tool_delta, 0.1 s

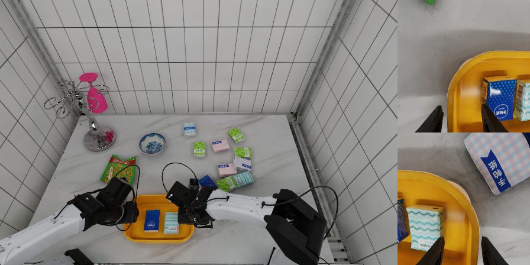R -38 823 307, -18 96 23, 98 18 3, 47. L -252 816 313, 16 94 31, 98 -18 3, 47. Camera 878, -1 76 65, 100 1 0

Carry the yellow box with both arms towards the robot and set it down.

R506508506496502497503 L485490506505493499502
